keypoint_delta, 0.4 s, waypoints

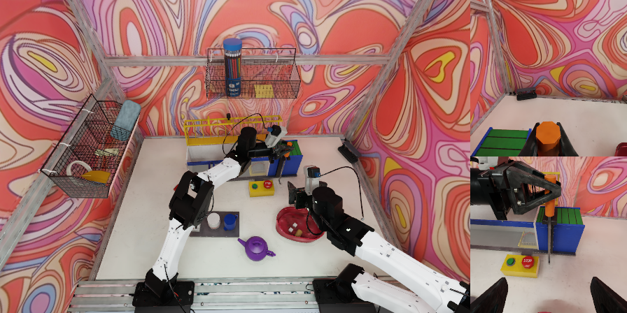R 229 654 420, -16 34 93, 99 0 17, 80. L 213 628 568, 99 1 13, 13 0 -99, 17. Camera 891, 0 77 64, 100 0 0

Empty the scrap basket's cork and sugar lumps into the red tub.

R500500500496501499505500501 L500500501498500520502500486
